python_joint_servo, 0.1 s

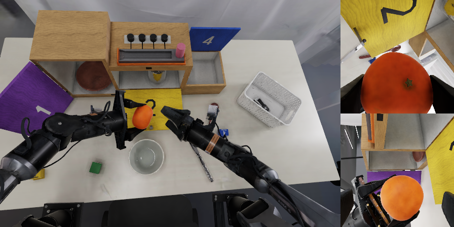R joints 25 84 -25 -40 -49 113, 289 -54 209, 58 79 -20, -11 -17 -98, 99. L joints -23 88 -50 -74 38 -42, 302 31 187, 30 -74 -60, 87 -5 50, 67. Camera 150 -6 707, 29 -10 -95, -5 -99 9
right.servo_j([0.444, 1.461, -0.437, -0.698, -0.854, 1.967])
right.gripper.move(0.099)
left.servo_j([-0.400, 1.531, -0.871, -1.284, 0.659, -0.731])
left.gripper.move(0.067)

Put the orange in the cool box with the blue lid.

left.servo_j([-0.408, 1.644, -0.976, -1.410, 0.757, -0.911])
left.gripper.move(0.062)
